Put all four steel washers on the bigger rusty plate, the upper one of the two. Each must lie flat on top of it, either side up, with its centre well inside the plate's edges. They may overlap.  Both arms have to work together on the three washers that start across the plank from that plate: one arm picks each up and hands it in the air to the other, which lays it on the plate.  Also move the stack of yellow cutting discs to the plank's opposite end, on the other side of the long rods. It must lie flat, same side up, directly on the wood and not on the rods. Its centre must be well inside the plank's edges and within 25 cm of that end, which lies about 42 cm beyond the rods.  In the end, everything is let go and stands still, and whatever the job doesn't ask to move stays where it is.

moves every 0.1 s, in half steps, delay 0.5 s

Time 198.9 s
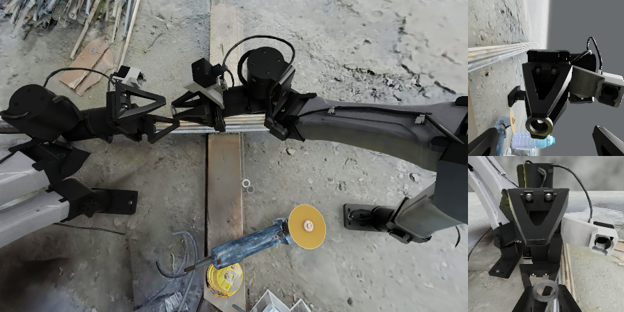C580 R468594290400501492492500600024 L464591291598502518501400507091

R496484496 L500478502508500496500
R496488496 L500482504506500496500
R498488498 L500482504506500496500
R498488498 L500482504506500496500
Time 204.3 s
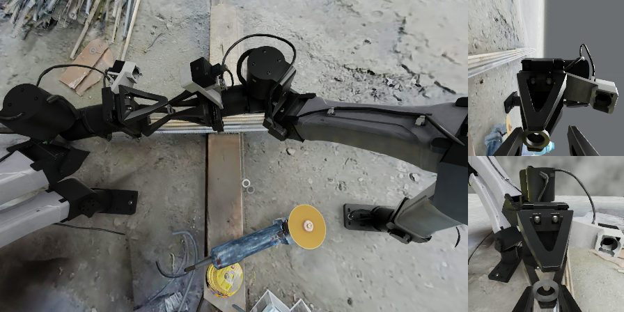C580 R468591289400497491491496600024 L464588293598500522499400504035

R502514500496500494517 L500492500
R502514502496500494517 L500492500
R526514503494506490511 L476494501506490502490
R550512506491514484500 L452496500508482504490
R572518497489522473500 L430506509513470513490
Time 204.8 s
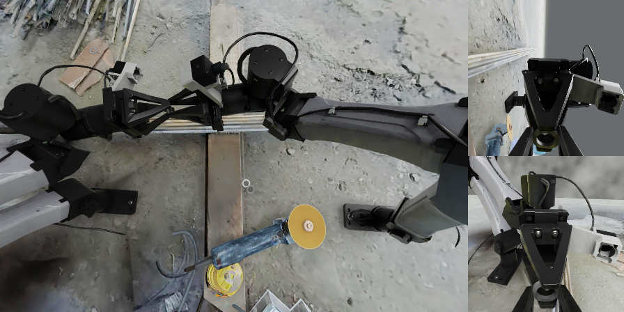C580 R468590289400496491491496600024 L464588293598500522499400504024

R580520490486528465500 L421536520509462526490
R573534480488530457500 L426570536502460536490
R567558471488528451500 L430588545496460542490
R558580461487524443500 L434590553494462546490
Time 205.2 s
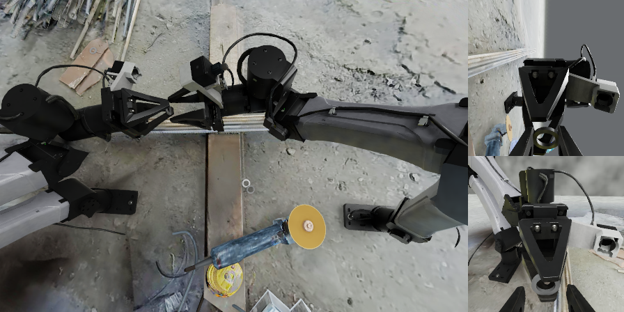C580 R469591289400499492492498600040 L463586293597498524498400502024

R556594447489518436500 L434578553498466546490
R557594445491514434500 L434562553502468546490
R563592445495512432500 L432554551504472548490
R565590445499510432500 L434552549502476548490
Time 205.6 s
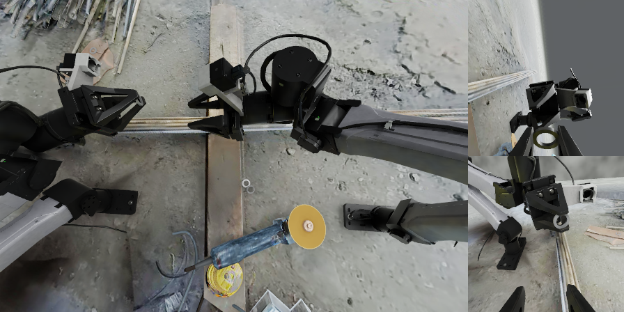C580 R480588284401512502503504600040 L451581295591499542504401489024

R565584445503506432500 L434554551500478550490
R564570447507502434500 L434556549496480550490
R562554453511498437500 L434554547496484550490
R562546455515496439500 L432552545494486550490
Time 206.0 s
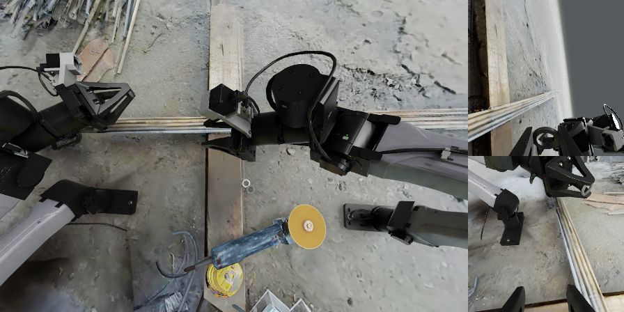C580 R487594275407536509512506599040 L440589303580515559525404490024

R564546455517492439500 L432550545494490550490
R562552457519490439500 L432550543492494550490
R560558463519488439500 L432548541490496551490
R555574471519488441500 L434546541488500549490
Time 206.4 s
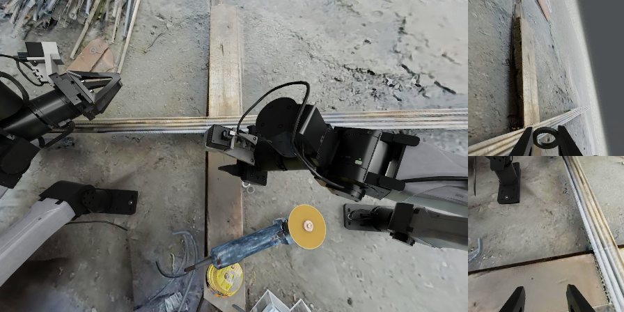C580 R495603264423563510514502599040 L430592312566530569547412493024

R551592480519488441500 L434548539486502549490
R545602488514492455500 L434550539482504549490
R536600494509494470500 L434550537480508547490
R526590503505498482500 L434550535478510547490
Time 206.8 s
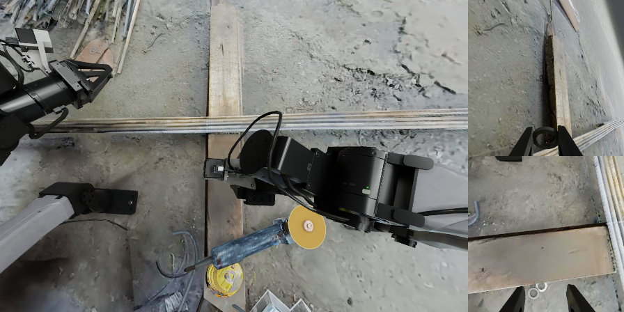C580 R502606256441580512508491599040 L419597321551545573566425500024

R518588505503498488500 L432552533476512545490
R506566506504498492500 L433554531474516543490
R502546504502498494500 L433556529470518541490
R500532504 L433556527468522540490
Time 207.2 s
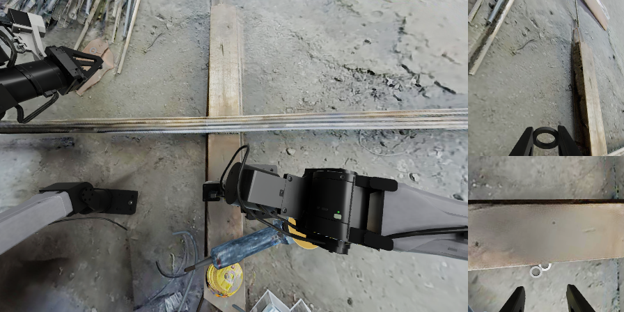C580 R507614252458589515499483598040 L409600329538559572581442504024

R504532504502498494500 L435558523466524540490
R508532502502498492500 L435558521464526536490
R508532502502498492500 L437560517462528534490
R510534502502498492500 L437562517459530532504
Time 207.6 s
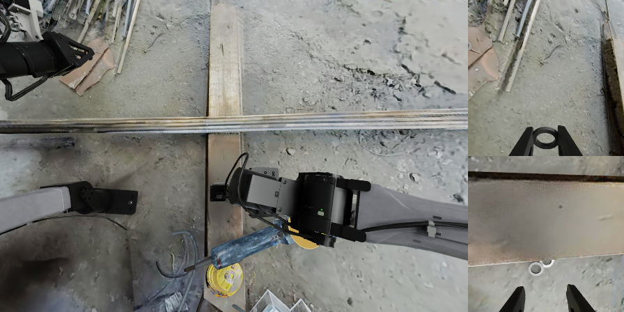C580 R510622251462591516498482598040 L399603338526571566592461504024

R510534502502498492500 L439564513457530530490
R510534502502498490500 L438564511453532528493
R512534501500498490500 L438566507451534526493
R512534501500498490500 L438568503449536522493
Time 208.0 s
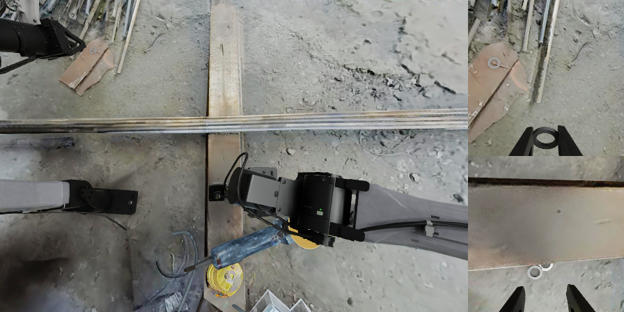C580 R509621252461590517498481598040 L388607349516582555598483497024

R512534499500498490500 L442572497447538521490
R512534499500498490500 L447584489445540517490
R512534499500498490500 L453592482443542515490
R512534501500498490500 L467606472446536507490
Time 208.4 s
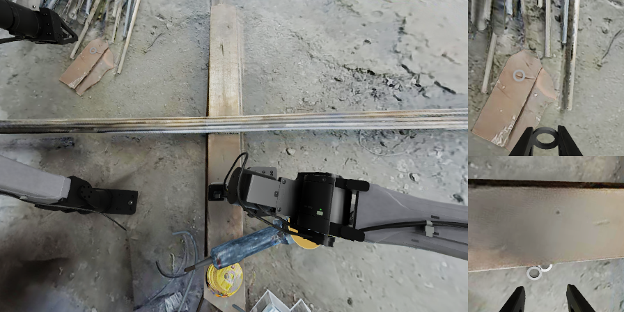C580 R509621252460590517499481598040 L379610358509589544599496487024

R512534499500498490500 L476610461452530500490
R512532499500498492500 L490594452460520494490
R510526500500498492500 L496582454469512489490
R510526502500498492500 L500572462477506487490
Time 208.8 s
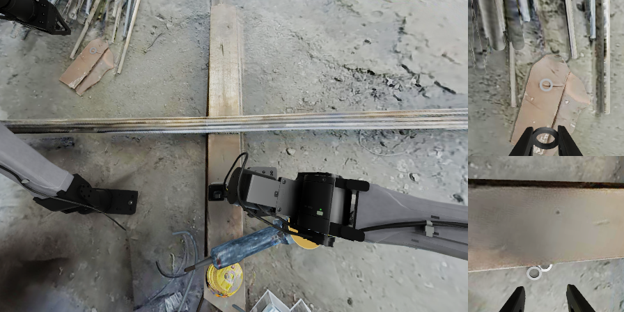C580 R509621252460590517498481598040 L370615367502595531595507471024

R508524502500498494500 L504572466481502487490
R508522502500498494500 L508580466483500485490
R508522502500498494500 L512578467483500485490
R508522502500500494500 L513568475485500485490
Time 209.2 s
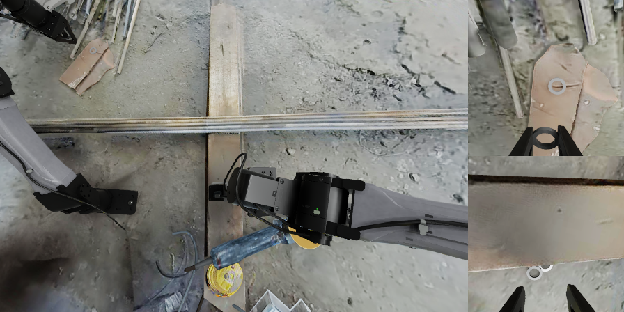C580 R509623252461591517498481598040 L366625369501598517590506458024

R508522502500500494500 L511560481489500486490
R508522502500500494500 L511564479489500486490
R508522502500500494500 L511570477487500487490
R508522502500500494500 L511570475487500487504
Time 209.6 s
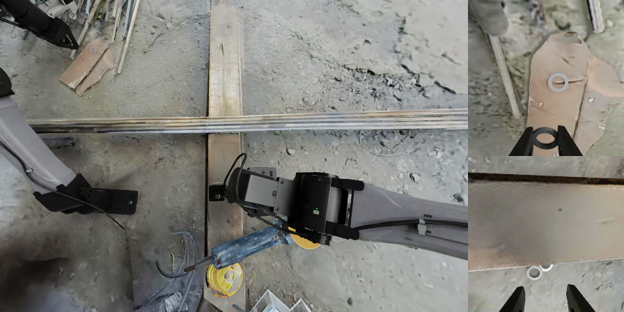C580 R509623252461591517497481598040 L365630367502599514590504457024

R508522502500500494500 L511562477487500487500
R508520502 L511560475485500487490
R506514502 L511554473485500487490
R502506502 L513554473485500487490
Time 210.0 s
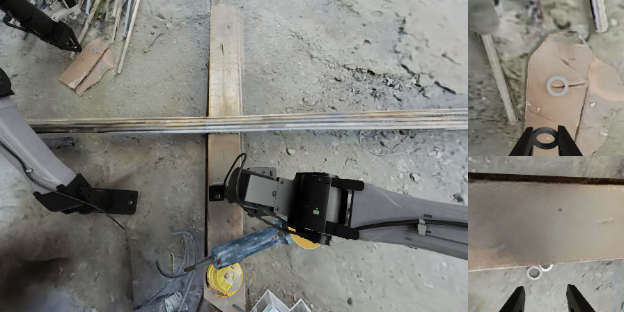C580 R509623252461591517497481598040 L365632367503599515590504457024

L513554473485500487490
L513554473485500487490
L513554473485500487490
L513554473485500487490
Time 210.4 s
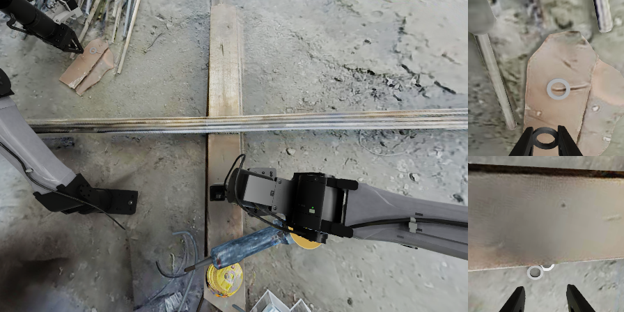C580 R510625252464592516497481598040 L364634367503599515590504457024

L513554473485500487490
L511548473485500489490
L507532480490502492490
L506512490494502496490
L504498496
L504498496
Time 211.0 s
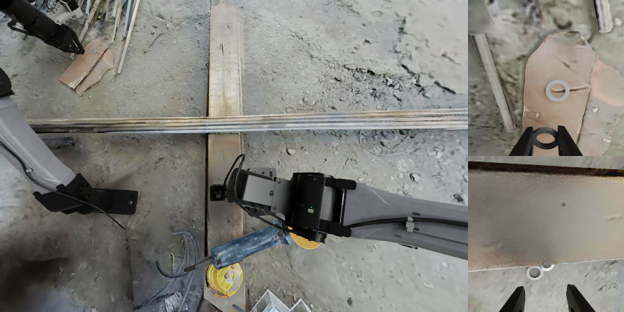C580 R510625252464592517497481598040 L365635367505599514590502457024

L504498498
L504498498
L504498496
L504498498
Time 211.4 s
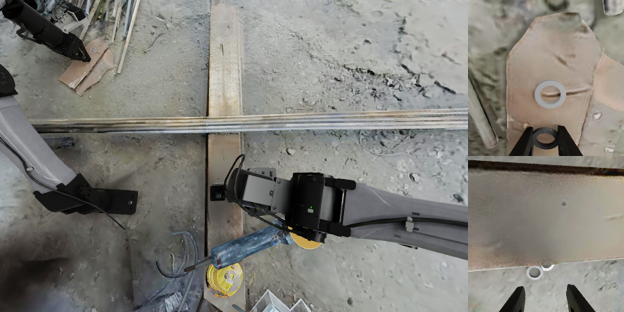C580 R510625252464592517497481598040 L365641365508599510590497457024

L504498498
L504498498
L504498498
L504498498
L504496498
L502496498
L502496498500500500504
L502496498500500500490
R500518498500498494500 L502498498500500500512
R502536494498498490500 L502500498500500500512
R502548492497498486500 L504498498500500500510
R502548492497498486500 L508496496
R502546490497496486500 L508472494
R500544490497496486500 L508450494500498498500
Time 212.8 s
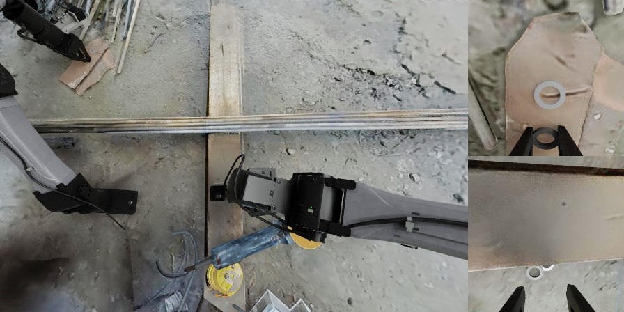C580 R510625252464592516497481598040 L365641365509599510590497457025

R500536490497498488500 L514428489508486494500
R498526492500498492500 L519410487516474491500
R496518494500498494500 L531400476523466489500
R496516496500498494500 L535386480531460488500
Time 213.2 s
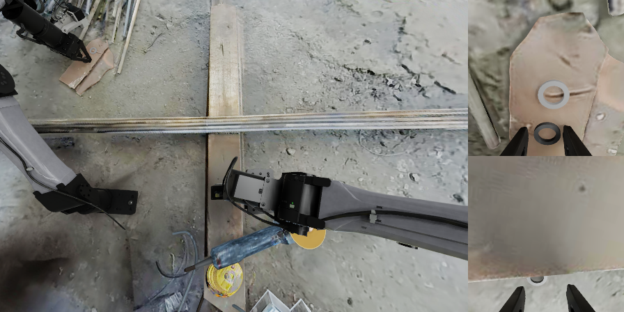C580 R511633251472595515495483598040 L365641365508599510590497457035

R500522496500498492500 L541392486539460488540
R502530496498498490500 L546406490541460486540
R504536494498500490500 L551424488539462484538
R506540494497500488500 L554430491539464482518
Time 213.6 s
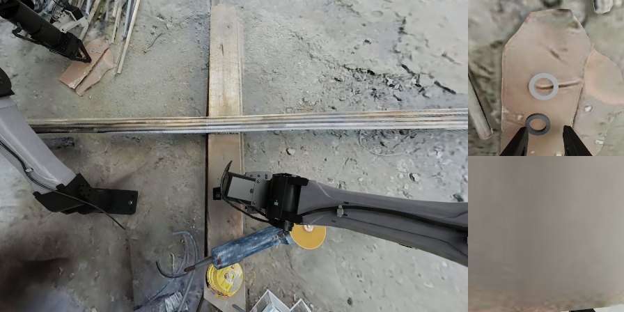C580 R513641250480597513493485599040 L367637360512599510593492463035

R506540494498500490477 L560432493541468482510
R508540494498500490477 L564428493541470480500
R506536500500500492488 L562424493541470478500
R506532502502502494494 L560424495541472478500
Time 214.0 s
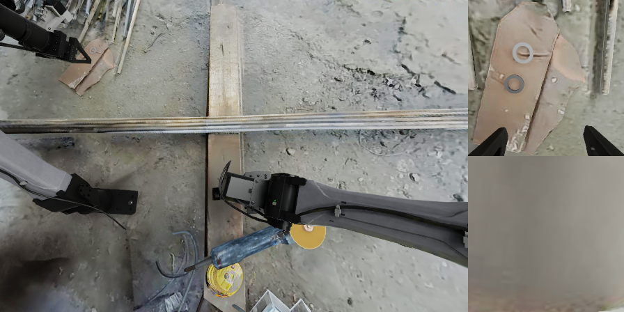C580 R513640250481597513492485599040 L372628353515597521597490478078

R502522502502502496494 L562426491541474476500
R498514502502502500494 L563430487539476474500
R506492504502502500504 L563430487539476472500
R512468505 L561428487537478470500
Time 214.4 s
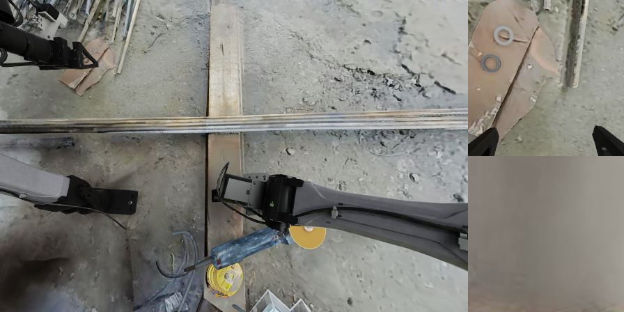C580 R513641249481598512491487599024 L380624345519592534598483492091

R518444505498506506500 L561428487537480468500
R522420503497508514500 L561428485534482466500
R518400507491512528500 L563430481532486464500
R517394511486516537500 L565430479532488464500
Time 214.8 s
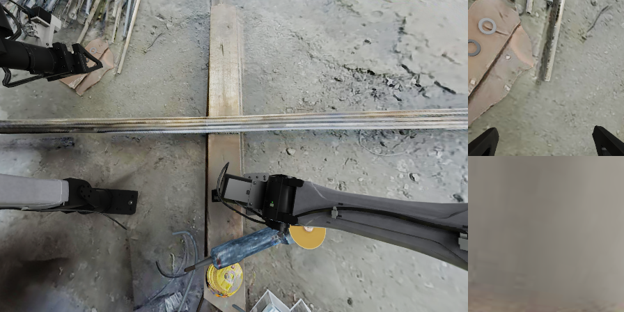C580 R513641249481598512491487599024 L388619338524585547596472501091

R505404516480518541500 L565430477530490465500
R491412516478518545500 L567432475530490463500
R469418522478516549500 L565430475528492463500
R455420528479516553500 L565432473526494461500
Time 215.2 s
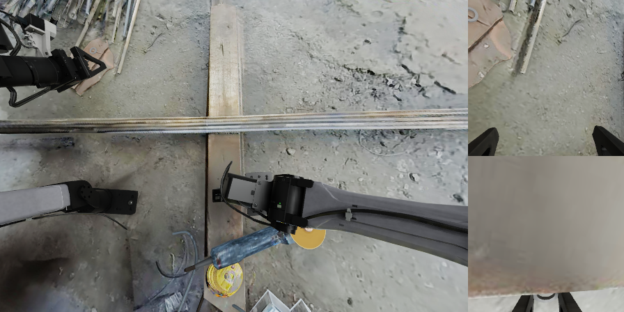C580 R514636250477596513492485599024 L396614332530576557591458507091

R444418533481512557500 L563430473524498461500
R440416535483510559500 L563432471524500459500
R436412535487506561500 L565434469522502459500
R434406535489504563500 L564436467520506459500
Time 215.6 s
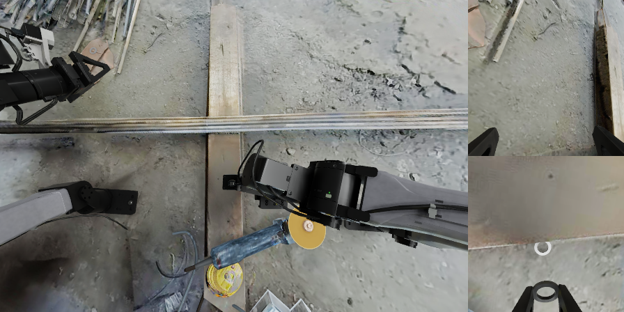C580 R516625255462592512504489599024 L405609325539566564582444508091

R434402537491502565500 L564434465518508459500
R436398537493500564500 L564434465518510457500
R436396539497496564500 L564434461516512457500
R436394539499494564500 L564434461514514457500
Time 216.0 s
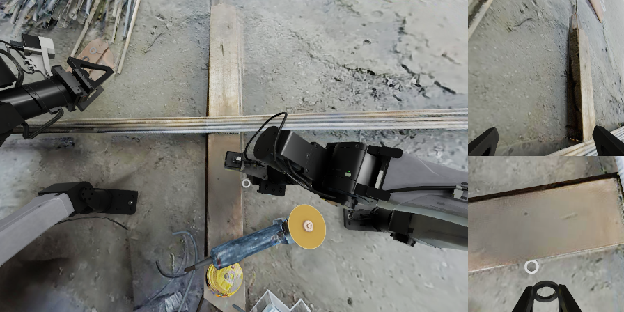C580 R511620261445583510514497599024 L413605319548555568571430506091

R436398539501492562500 L564432459512516459500
R438406539501490560500 L564434457512518459500
R440412541503486556500 L562434455510520459500
R440408541505484556500 L562436455508522458500
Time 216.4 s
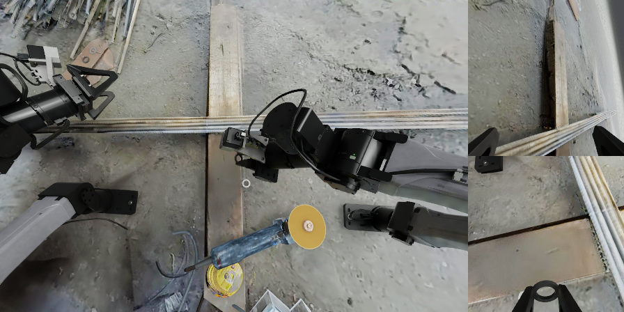C580 R502612270426566511519504598024 L423601311561542567555416502091

R438398543509482558500 L562434453506526460500
R434384543513480559500 L562432451506528460500
R428380540517476561500 L564434451506530460500
R424384534519474561500 L566436451504532460500
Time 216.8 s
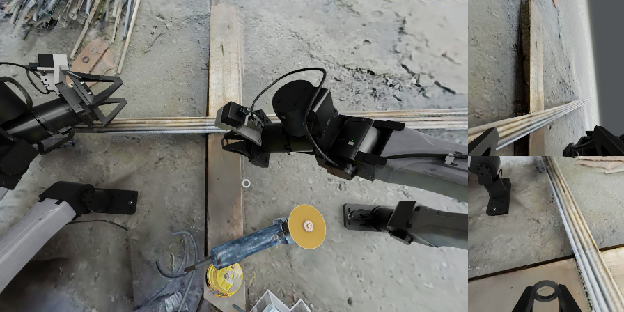C580 R495606276414550512518507598024 L432597306572532562542409499091

R421402520521468557500 L570444459502534462500
R426418508521468553500 L566446467504534464500
R448426499518472543500 L549454478507526472500
R461432490516476535500 L543458484507522474500
